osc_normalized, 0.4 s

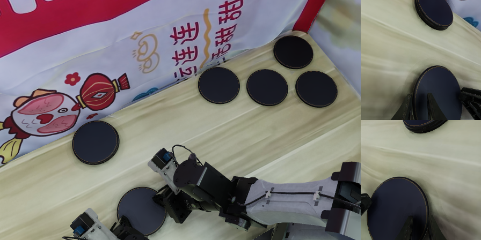R 214 -29 23, 46 55 -70, 38 -83 -40, 22. L 198 73 35, 71 -21 -67, 15 -89 44, 22. Camera 54 5 817, 35 -19 -92, -47 -88 0

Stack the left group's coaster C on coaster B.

[0.063, 0.006, 0.068, 0.010, 0.010, 0.013, 0.54, 0.071, 0.006, 0.070, 0.016, -0.005, -0.001, 0.53]
